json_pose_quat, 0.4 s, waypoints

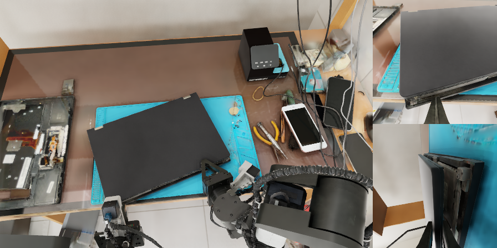R 247 -46 41, 91 33 -26, -25 -8 -97, 13. L 146 167 18, 90 7 -42, 9 -100 3, 0. Camera -3 13 718, 49 -2 -87, -4 -100 0
{"right": {"position": [0.247, -0.046, 0.041], "rotation": [0.501, -0.649, 0.458, -0.344], "gripper": 0.013}, "left": {"position": [0.146, 0.167, 0.018], "rotation": [0.012, -0.842, -0.047, -0.538], "gripper": 0.000}}

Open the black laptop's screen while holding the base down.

{"right": {"position": [0.229, -0.055, 0.038], "rotation": [0.483, -0.646, 0.477, -0.350], "gripper": 0.007}, "left": {"position": [0.167, 0.185, 0.027], "rotation": [0.042, -0.824, -0.064, -0.562]}}
